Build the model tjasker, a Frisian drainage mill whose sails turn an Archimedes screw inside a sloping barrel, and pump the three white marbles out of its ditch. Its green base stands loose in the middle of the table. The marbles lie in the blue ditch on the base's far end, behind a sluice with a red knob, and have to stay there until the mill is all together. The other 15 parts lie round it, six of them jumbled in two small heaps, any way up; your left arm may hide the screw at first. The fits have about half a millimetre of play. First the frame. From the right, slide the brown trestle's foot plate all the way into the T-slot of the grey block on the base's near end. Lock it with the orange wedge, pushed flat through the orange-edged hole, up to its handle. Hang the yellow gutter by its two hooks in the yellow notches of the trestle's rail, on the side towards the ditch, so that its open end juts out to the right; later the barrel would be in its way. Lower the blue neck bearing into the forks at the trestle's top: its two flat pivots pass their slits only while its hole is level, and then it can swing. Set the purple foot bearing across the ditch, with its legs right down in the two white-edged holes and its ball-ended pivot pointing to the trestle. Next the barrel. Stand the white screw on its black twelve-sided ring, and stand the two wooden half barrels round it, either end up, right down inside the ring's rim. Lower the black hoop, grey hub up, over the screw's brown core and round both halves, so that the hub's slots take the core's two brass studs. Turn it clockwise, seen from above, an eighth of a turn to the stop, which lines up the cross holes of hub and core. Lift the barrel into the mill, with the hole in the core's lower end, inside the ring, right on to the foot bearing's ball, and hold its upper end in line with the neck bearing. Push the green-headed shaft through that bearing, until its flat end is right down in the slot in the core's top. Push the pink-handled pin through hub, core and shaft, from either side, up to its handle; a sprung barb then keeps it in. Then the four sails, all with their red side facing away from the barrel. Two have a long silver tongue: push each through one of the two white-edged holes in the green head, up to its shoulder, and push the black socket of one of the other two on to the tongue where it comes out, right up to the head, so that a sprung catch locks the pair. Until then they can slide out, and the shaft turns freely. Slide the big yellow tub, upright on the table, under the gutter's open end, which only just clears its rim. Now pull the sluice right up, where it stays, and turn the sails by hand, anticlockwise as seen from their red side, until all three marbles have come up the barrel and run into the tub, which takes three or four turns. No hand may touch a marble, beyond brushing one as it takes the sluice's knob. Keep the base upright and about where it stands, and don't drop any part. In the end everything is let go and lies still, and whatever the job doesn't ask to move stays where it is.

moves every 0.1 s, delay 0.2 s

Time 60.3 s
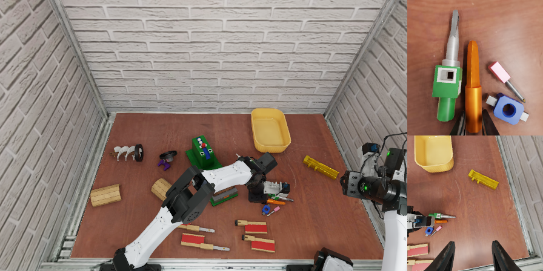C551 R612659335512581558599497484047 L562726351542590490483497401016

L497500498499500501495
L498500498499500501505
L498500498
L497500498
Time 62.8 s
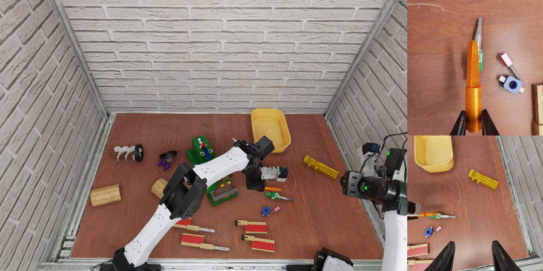C551 R612659335512581558599497484047 L557713359540591491493493401017

L496506542506490498500
L499502538507492497500
L502499534508493496500
L505497529508495496500
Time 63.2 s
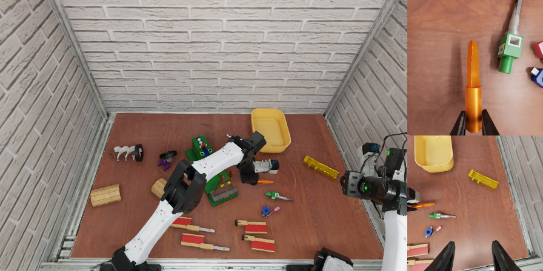C551 R612659335512581558599497484047 L552719368538592493503491400017

L507499525507496496500
L508500524507496496500
L508501523507497496500
L507501524508497495500
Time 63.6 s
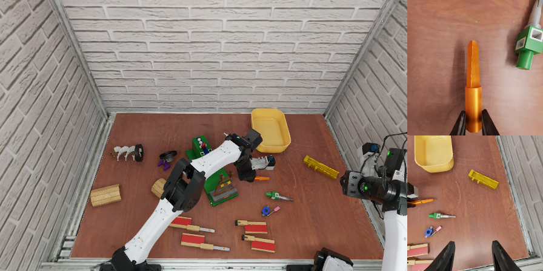C551 R612659335512581558599497484047 L551721372537593495507492401017

L508500524508497495500
L509500523508497495500
L508503520507498496500
L508503518507498496500
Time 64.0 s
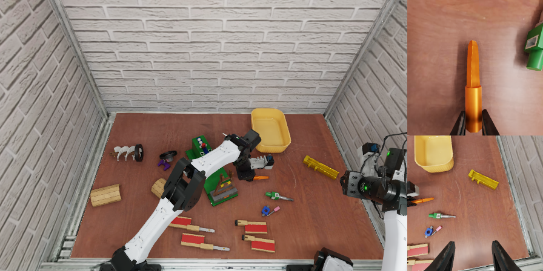C551 R612659335512581558599497484047 L550722374537593496509492401017

L508501517507498496500
L508499517507498496500
L508497517507498496500
L508496517507499496500
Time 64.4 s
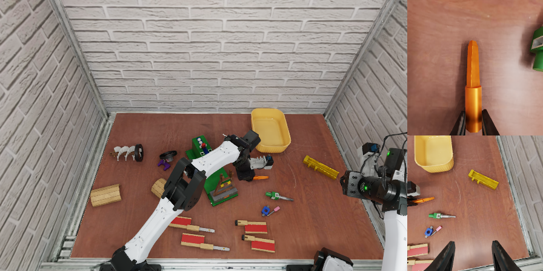C551 R612659335512581558599497484047 L550724374537593496510492401017

L508496517507499496500
L507497515506499497500
L506497512505499497500
L505497508504500498500
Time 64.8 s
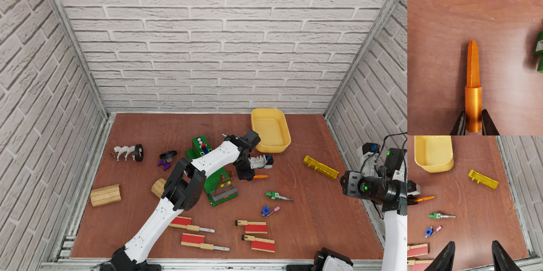C551 R612659335512581558599497484047 L551724376538592498510494401017

L504495505503500498500
L503496502
L502497500
L501497499
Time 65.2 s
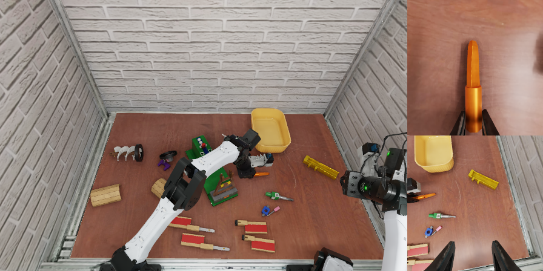C551 R612659335512581558599497484047 L552724378540592502511498401017

L500497499
L500498499
L500498499
L500498499
L500498499
L500498499
L500498499
L500498499
L500498499
L500498499
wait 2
L499499499
L499501499
L499503498
L500504499
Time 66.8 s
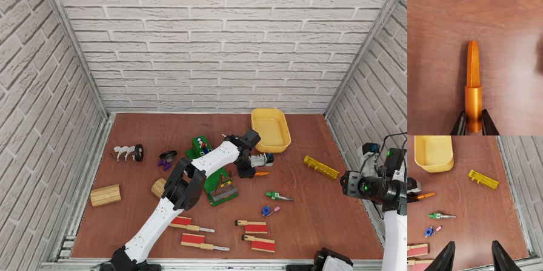C551 R612659335512581558599497484047 L552724378540592502511498401017

L501503501
L501503501
L500505500
L500507499
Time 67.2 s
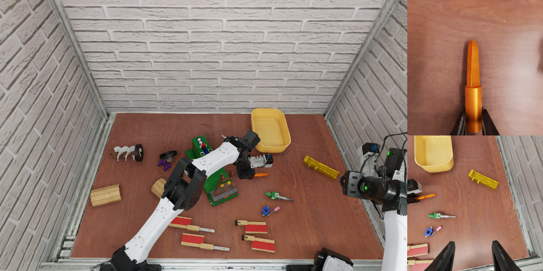C551 R612659335512581558599497484047 L552725378540592502511498401017

L499509499
L499512499
L498511499
L500500500500500500500
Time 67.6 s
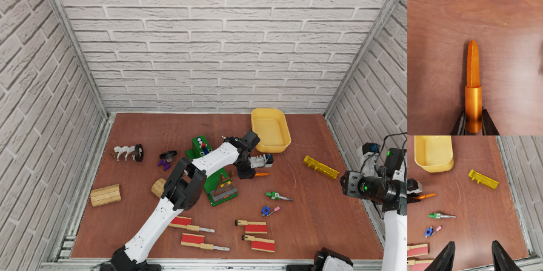C551 R612659335512581558599497484047 L552726379541591503511499401017

L500500500
hold
hold
L500500500500500500514
L500500500500500500512
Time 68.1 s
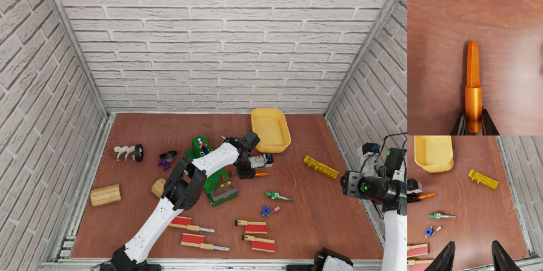C551 R612659335512581558599497484047 L552726379542591504511499401017

L500501500500500500507
hold
hold
hold
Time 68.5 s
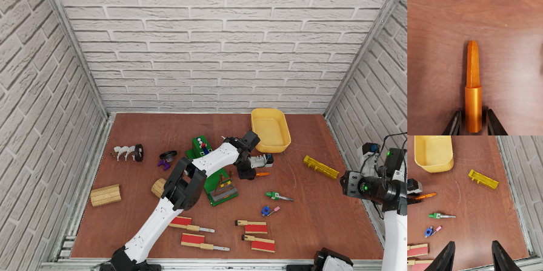C551 R612659335512581558599497484047 L552726379542591504511499401028

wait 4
L499495500
L498489500
L496479499
L494469499
L491461499501500494500
L490454500502500489500
L491461500502500487513
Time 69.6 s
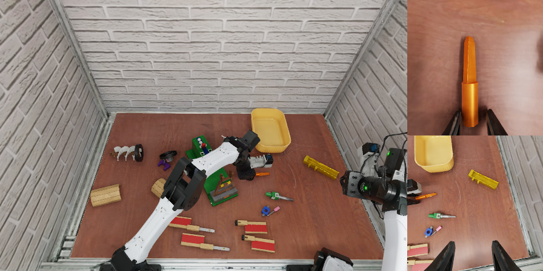C551 R612659335512581558599497484047 L551724378540591502511497401028

L497471503502500487513
L503485503501501490507
L505494500500502494500
L504495499500502496500
